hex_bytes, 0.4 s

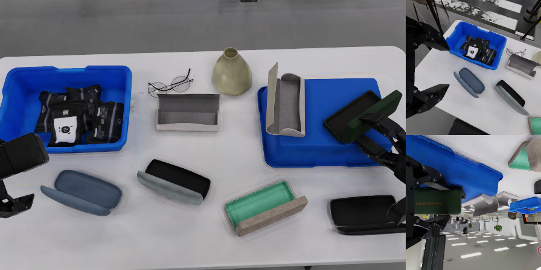R 352 720 390, -56 27 78, -15 -96 23, 64. L -332 627 241, -1 91 42, 41 39 -83, 83. Camera 852, 0 89 46, 100 0 0

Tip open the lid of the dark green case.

80C7FF8038067FA7FD6B480080080080080080031F
